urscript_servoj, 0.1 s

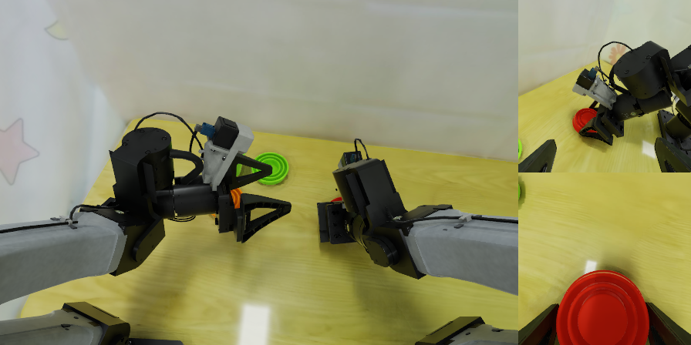R joints 28 76 20 1 13 16, 262 -134 19, 59 6 -81, 13 -99 2, 76. L joints -20 71 16 39 54 -6, 224 2 163, 24 -96 -17, -90 -28 33, 92. Camera -48 0 594, 57 5 -82, 5 -100 -2
servoj([0.4828, 1.3313, 0.3485, 0.0102, 0.2215, 0.2763]) # right
rq_move(46) # right
servoj([-0.3522, 1.2473, 0.2810, 0.6728, 0.9473, -0.0999]) # left
rq_move(0) # left

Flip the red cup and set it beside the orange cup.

servoj([0.4701, 1.1525, 0.4899, -0.2170, 0.1939, 0.2842]) # right
rq_move(93) # right
servoj([-0.3769, 1.2603, 0.2773, 0.7012, 0.8876, -0.1527]) # left
